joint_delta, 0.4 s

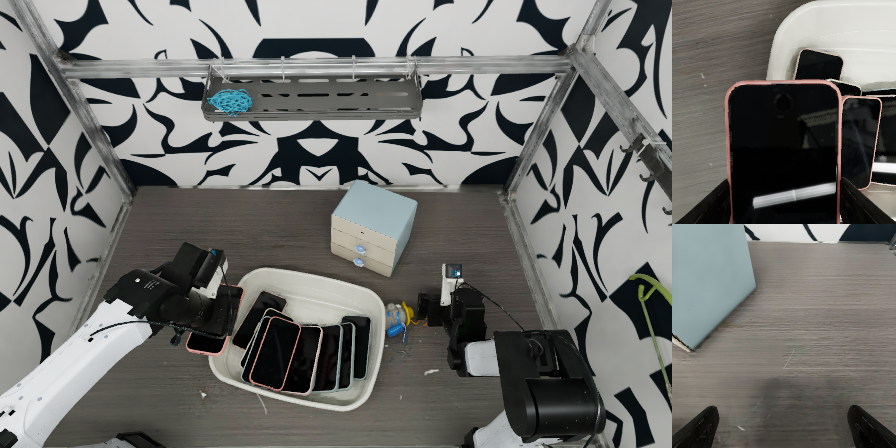R joints 1 92 20 40 0 0, 371 -299 50, 85 1 -53, 1 -100 0, 91. L joints -28 74 65 -61 -5 -15, 259 191 171, 34 -8 -94, -19 -98 2, 74. Camera -95 -42 910, 62 -1 -78, -1 -100 0

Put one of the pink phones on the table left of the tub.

L626463452565554636459
